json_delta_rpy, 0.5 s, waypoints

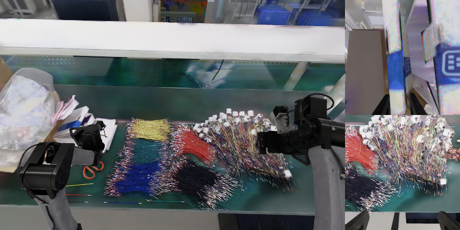R 276 -355 303, 46 -1 -89, -1 -100 1, 92. L 446 453 124, 55 83 -13, -8 -10 -99, 28. Camera -70 -17 820, 68 0 -74, 2 -100 2

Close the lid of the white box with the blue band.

{"right": {"position": {"x": -0.1, "y": 0.0, "z": 0.1}}, "left": {"position": {"x": -8.7, "y": 3.0, "z": -17.5}, "rotation": {"roll": 0.6, "pitch": 1.5, "yaw": 1.8}}}
